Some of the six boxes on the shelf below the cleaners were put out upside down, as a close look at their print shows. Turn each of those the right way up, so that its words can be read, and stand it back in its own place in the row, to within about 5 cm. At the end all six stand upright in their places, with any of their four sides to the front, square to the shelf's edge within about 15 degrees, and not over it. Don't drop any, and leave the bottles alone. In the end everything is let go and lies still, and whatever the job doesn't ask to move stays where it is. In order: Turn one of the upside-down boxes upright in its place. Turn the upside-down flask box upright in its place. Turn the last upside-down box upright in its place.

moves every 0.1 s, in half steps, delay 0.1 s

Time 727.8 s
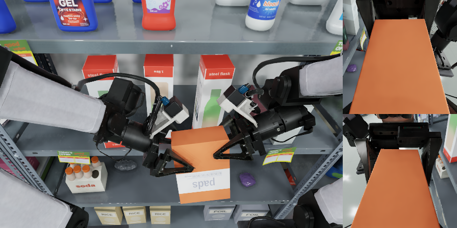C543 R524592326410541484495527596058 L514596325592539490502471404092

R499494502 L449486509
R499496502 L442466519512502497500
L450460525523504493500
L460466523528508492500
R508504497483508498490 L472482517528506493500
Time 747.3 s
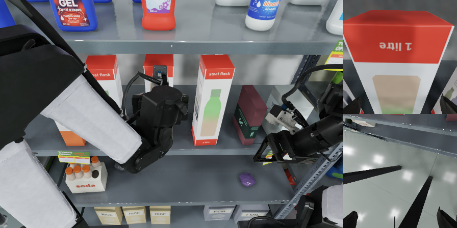C543 R564612334452586516586542529091 L494585369499517598600500501092

L496514522511500501500
L495520533513500504500
L496524536514500507500
L500520533510502507500
L503516535505502507500
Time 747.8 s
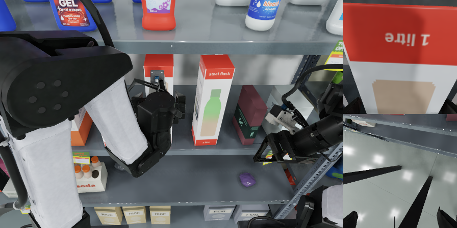C543 R564612334452586516586542529091 L492590375497509600600500503092

L509496527505502503500
L513484519507502499500
L512482512505502498500
L508484511506502496500
L508484511506502496500
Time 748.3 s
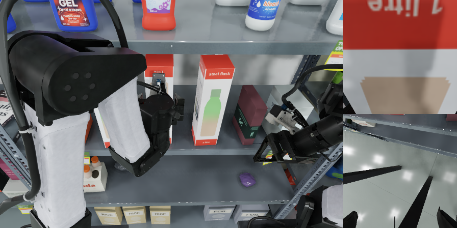C543 R564612334452586516586542529091 L493591377498508600600503502092

L507486508506500496500
L505488507
L505492504
L504496502
hold
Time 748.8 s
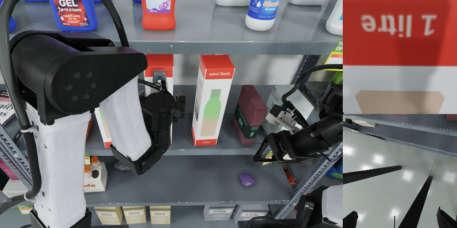C543 R564612334452586516586542529091 L493589378498506600600501502092

hold
hold
hold
L500500500500500500465
L500500500500500500465
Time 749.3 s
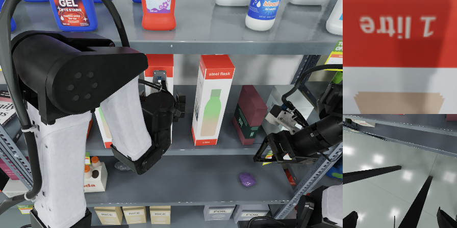C543 R564612334452586516586542529091 L493589378498506600600501502075

L500500500500500500483
L500500500500500500487
L500500500500500500487
L500500500500500500487
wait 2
R486494498502506496500 L502472501504500495490
R472488493505510494500 L501444503511500492490
R453482486509518491500 L501436485508506488490
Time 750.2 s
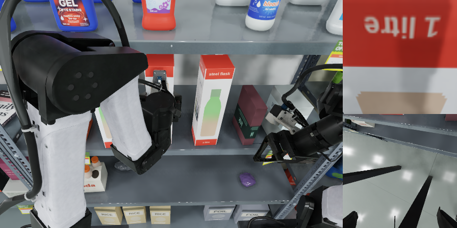C543 R563611334454587518587540529091 L494589378498507600600502502070

R440484478511522492500 L500432467507510486490
R431484473510528498500 L499438451501514476490
R428484474512532503500 L504456442491516469490
R426484473512534512500 L512468439484518455490
R426482473511536519500 L515468441482516440490
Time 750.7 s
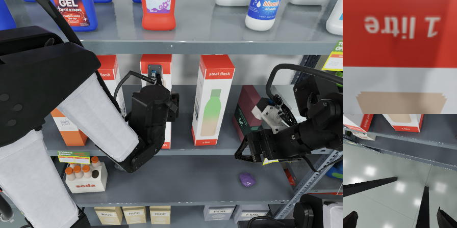C543 R547603331458583536590533530091 L492585371505517598600497496070

R426480473511536528500 L521470448476510424490
R427478476513536533500 L523476451473506414490
R429476477512534539500 L529476458468496400490
R434472481511534545500 L533468467464488390490
R438468486512534548500 L538458476461480383490
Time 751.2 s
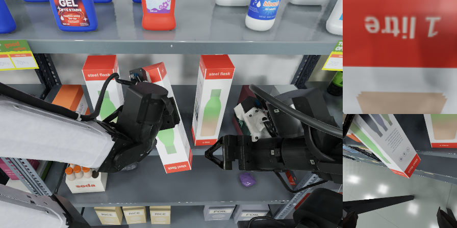C543 R526593323441563550580549533091 L493591360516542590591459503070

R443466488513534551500 L544442488462472380490
R451464492514534549500 L539436492459466383490
R460464496515534547500 L533440491453464386490
R468468502517536539500 L525442490448464391490
R476478504518536531500 L520442490444464395490
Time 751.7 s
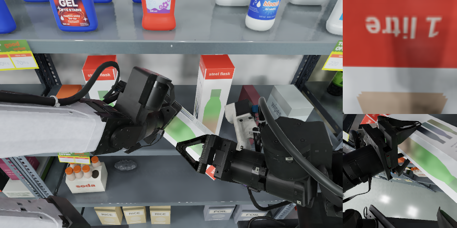C543 R508578317426527561556575535091 L496592354528563573546425547070

R486486511523540518500 L515444483437468401490
R495488515526544510500 L512446475432472405490
R504494524531548500500 L507446468430478411490
R510496529533550491500 L505444462429482413490
R516500536534552481500 L500442462435486418490
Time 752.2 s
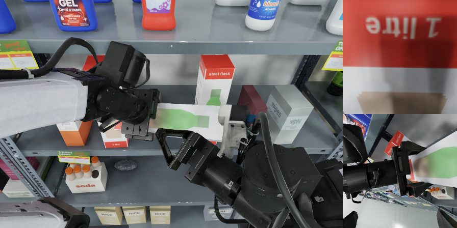C543 R501572319440506580554577534091 L489593347544578545498451587071

R518494537533552478500 L495442464439488420490
R517486539528550478500 L492446465451490427490
R512478539523548480500 L491446469459492434490
R511480537518542480500 L498444472476500444490
R513484537516538481500 L500446478489506453490
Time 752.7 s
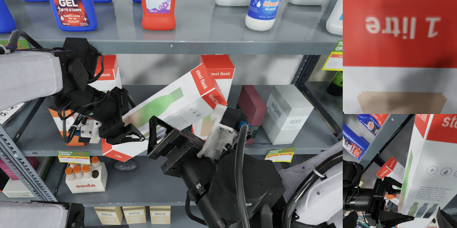C543 R500569326465496593566569528091 L482592338564573524473492596071

R514492527510526483500 L510448489504510464490
R511500514506516483500 L518452500510512474490
R509498504503508490500 L521456503512510479490
R508496502502506496500 L519462502510506483490
R506496501 L518466500508504484490
